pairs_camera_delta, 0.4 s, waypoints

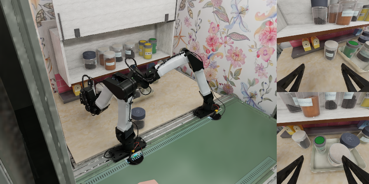R -52 -63 1371, -47 -9 88, 87 -23 44, 91. L -279 12 1297, -14 -36 92, 99 -7 12, 91. Camera 866, 0 -84 -54

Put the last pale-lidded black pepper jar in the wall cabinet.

R: position x=+36 y=+37 z=-5 rotation rx=-2.4 ry=+13.2 rz=+4.5 grip=+1 | L: position x=+16 y=+28 z=+45 rotation rx=+0.9 ry=+5.8 rz=+3.8 grip=+1
